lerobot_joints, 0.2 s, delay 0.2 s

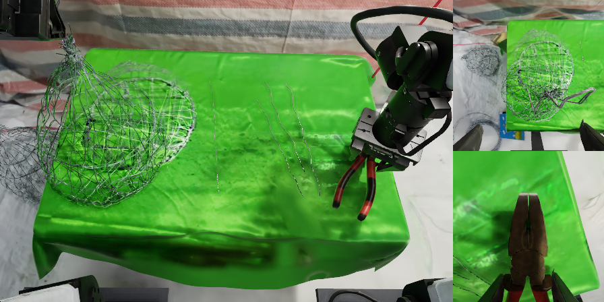R joints 3 92 58 -58 1 31, 261 -217 48, -2 -2 -100, -46 -89 2, 43. L joints 13 78 99 -84 7 11, 280 274 302, 48 -2 -88, 0 -100 2, 92. Camera 0 52 545, 48 -3 -87, 0 -100 3
{"right_j1.pos": 3.3, "right_j2.pos": 92.4, "right_j3.pos": 58.4, "right_j4.pos": -57.7, "right_j5.pos": 1.2, "right_j6.pos": 31.0, "right_grip.pos": 47, "left_j1.pos": 12.9, "left_j2.pos": 78.0, "left_j3.pos": 99.1, "left_j4.pos": -83.7, "left_j5.pos": 7.4, "left_j6.pos": 11.4, "left_grip.pos": 100}

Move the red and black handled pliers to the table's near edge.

{"right_j1.pos": 7.3, "right_j2.pos": 81.7, "right_j3.pos": 52.2, "right_j4.pos": -60.8, "right_j5.pos": 0.8, "right_j6.pos": 50.6, "right_grip.pos": 0, "left_j1.pos": 12.9, "left_j2.pos": 78.0, "left_j3.pos": 99.1, "left_j4.pos": -83.7, "left_j5.pos": 7.4, "left_j6.pos": 11.4, "left_grip.pos": 100}
